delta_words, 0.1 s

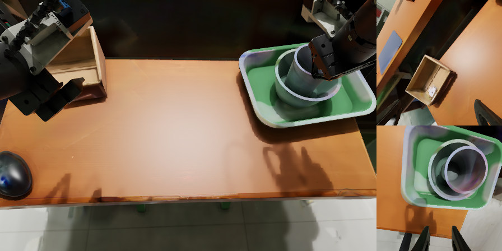R 252 368 303, 7 96 27, 93 -17 34, 29. L -186 299 261, 13 64 76, 63 54 -56, 92. Camera 562, 2 89 46, 100 -3 0

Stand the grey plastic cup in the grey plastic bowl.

R left 1 up 6 tipaway 8 open 1 L right 0 tipaway 0 open 1
